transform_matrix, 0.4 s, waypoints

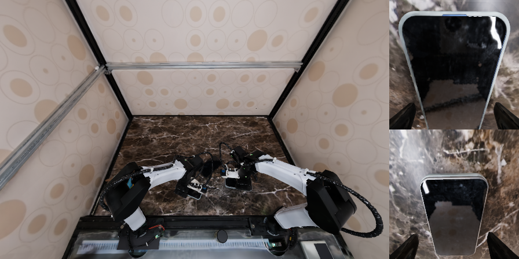R 203 -190 44, -1 0 -100, 99 -17 -1, 86. L 183 103 20, -1 1 -100, -93 38 2, 93. Camera -60 61 798, 64 -1 -77, -1 -100 1
right matrix: 0.169 0.986 -0.010 0.203 0.986 -0.169 -0.005 -0.190 -0.006 -0.009 -1.000 0.044; gripper: 0.086
left matrix: -0.379 -0.925 -0.013 0.183 -0.926 0.379 0.007 0.103 -0.002 0.015 -1.000 0.020; gripper: 0.093

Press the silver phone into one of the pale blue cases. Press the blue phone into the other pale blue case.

right matrix: 0.152 0.988 -0.003 0.205 0.988 -0.152 0.002 -0.191 0.001 -0.004 -1.000 0.050; gripper: 0.060
left matrix: -0.383 -0.924 -0.017 0.184 -0.924 0.382 0.011 0.101 -0.004 0.020 -1.000 0.014; gripper: 0.094
